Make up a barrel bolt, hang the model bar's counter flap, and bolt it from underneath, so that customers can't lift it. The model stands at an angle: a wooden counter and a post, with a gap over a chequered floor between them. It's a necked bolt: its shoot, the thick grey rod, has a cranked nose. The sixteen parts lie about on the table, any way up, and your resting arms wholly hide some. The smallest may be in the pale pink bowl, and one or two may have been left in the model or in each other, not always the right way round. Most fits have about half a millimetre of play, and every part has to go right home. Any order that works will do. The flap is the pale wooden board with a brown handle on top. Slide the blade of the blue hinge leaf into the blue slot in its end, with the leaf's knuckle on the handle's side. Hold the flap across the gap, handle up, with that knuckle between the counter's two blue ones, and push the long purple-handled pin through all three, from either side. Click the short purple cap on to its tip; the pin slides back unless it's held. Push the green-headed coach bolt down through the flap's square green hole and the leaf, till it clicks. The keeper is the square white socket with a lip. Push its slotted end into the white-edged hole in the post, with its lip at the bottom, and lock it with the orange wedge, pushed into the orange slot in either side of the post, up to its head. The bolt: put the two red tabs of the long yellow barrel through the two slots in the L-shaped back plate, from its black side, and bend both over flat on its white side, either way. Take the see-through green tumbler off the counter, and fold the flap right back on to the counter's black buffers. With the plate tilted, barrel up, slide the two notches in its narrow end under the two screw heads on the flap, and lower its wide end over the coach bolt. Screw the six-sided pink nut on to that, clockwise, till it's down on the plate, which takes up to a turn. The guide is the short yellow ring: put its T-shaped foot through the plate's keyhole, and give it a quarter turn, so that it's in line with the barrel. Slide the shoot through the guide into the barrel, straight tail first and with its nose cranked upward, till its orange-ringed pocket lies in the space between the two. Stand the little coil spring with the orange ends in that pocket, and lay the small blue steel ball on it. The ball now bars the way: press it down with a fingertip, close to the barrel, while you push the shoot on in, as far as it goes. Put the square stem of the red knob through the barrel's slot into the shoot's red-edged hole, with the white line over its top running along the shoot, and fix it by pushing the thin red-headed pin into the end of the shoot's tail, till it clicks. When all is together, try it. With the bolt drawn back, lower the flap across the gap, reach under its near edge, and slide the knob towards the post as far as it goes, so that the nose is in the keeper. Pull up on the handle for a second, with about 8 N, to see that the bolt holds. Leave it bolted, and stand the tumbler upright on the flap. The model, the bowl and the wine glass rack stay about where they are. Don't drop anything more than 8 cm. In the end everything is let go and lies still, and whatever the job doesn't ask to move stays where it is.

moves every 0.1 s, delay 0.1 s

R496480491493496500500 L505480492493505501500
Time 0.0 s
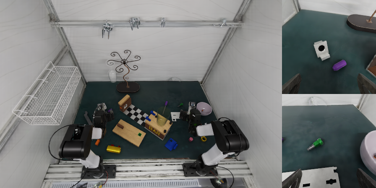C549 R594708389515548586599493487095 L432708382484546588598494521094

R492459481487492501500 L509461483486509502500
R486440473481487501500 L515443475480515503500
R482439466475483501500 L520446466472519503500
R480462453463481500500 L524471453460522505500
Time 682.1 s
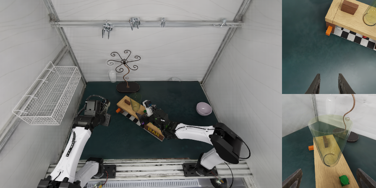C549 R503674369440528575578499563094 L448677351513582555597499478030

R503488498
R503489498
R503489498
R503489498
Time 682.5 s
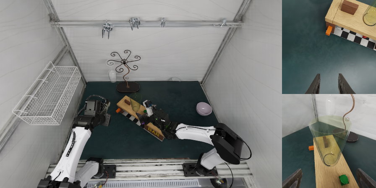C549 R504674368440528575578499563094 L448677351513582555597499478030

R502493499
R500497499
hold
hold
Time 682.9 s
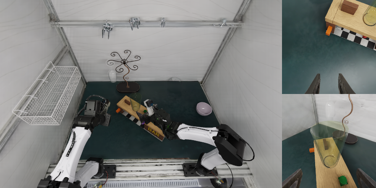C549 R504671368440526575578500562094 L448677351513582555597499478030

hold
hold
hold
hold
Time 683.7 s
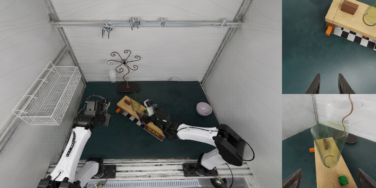C549 R504671368440526575578500562094 L448677351513582555597499478030

hold
hold
hold
hold
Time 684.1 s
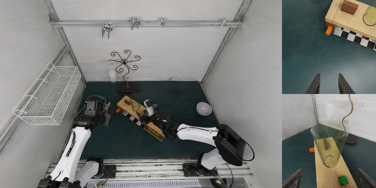C549 R504671368440526575578500562094 L448677351513582555597499478030

done
